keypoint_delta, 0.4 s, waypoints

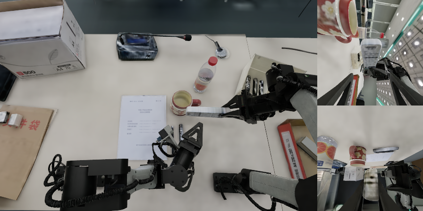R 233 561 178, -69 72 2, -8 -5 -100, 25. L 136 573 118, 50 -2 87, -11 -99 4, 79. Camera 728, 0 94 34, 100 0 0

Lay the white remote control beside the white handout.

R500500500498499475502501525 L534495544508515501498506495
